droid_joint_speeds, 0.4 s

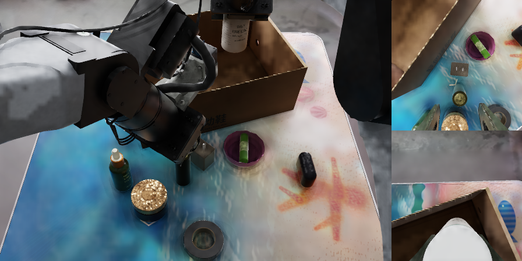R joints 22 130 119 -46 13 19, 544 -53 131, 58 -2 -82, -2 -100 0, 50. L joints -36 75 52 -38 0 1, 260 45 121, 39 -29 -87, -59 -81 0, 48. Camera -81 21 554, 63 0 -78, 1 -100 0

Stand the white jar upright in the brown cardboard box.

[0.00, 0.01, 0.02, -0.02, 0.01, 0.00, 0.61, 0.00, 0.00, 0.00, -0.01, 0.00, 0.00, 0.48]
